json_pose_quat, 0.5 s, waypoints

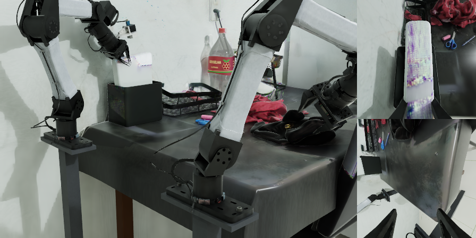R 324 -349 146, 14 71 -69, 2 -69 -72, 65. L 299 400 229, 66 1 -75, -1 -100 -3, 27. Camera -608 -892 401, 65 72 -24, 74 -67 0
{"right": {"position": [0.324, -0.349, 0.146], "rotation": [0.391, -0.918, 0.020, -0.068], "gripper": 0.065}, "left": {"position": [0.299, 0.400, 0.229], "rotation": [0.012, -0.936, 0.011, -0.352], "gripper": 0.027}}

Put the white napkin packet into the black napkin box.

{"right": {"rotation": [0.392, -0.917, 0.019, -0.068]}, "left": {"position": [0.305, 0.404, 0.186], "rotation": [0.020, -0.943, 0.000, -0.332], "gripper": 0.000}}
